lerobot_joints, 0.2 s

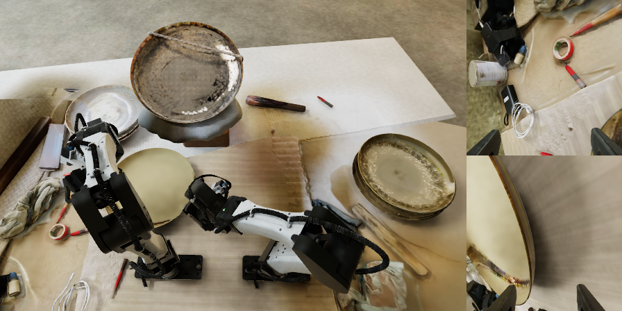R joints 58 68 29 -12 -3 89, 154 98 66, 29 55 -78, -41 -67 -62, 51. L joints 31 88 69 -72 -49 -27, 160 401 175, -38 65 -66, 69 -28 -67, 75. Camera -142 -46 858, 54 2 -84, 2 -100 -1
{"right_j1.pos": 57.8, "right_j2.pos": 68.0, "right_j3.pos": 29.1, "right_j4.pos": -12.3, "right_j5.pos": -2.8, "right_j6.pos": 89.4, "right_grip.pos": 54, "left_j1.pos": 30.6, "left_j2.pos": 87.5, "left_j3.pos": 69.1, "left_j4.pos": -71.7, "left_j5.pos": -48.8, "left_j6.pos": -27.0, "left_grip.pos": 80}

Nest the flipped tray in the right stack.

{"right_j1.pos": 58.0, "right_j2.pos": 67.4, "right_j3.pos": 29.6, "right_j4.pos": -11.3, "right_j5.pos": -0.5, "right_j6.pos": 89.8, "right_grip.pos": 53, "left_j1.pos": 30.5, "left_j2.pos": 87.5, "left_j3.pos": 69.0, "left_j4.pos": -71.6, "left_j5.pos": -51.1, "left_j6.pos": -27.1, "left_grip.pos": 80}
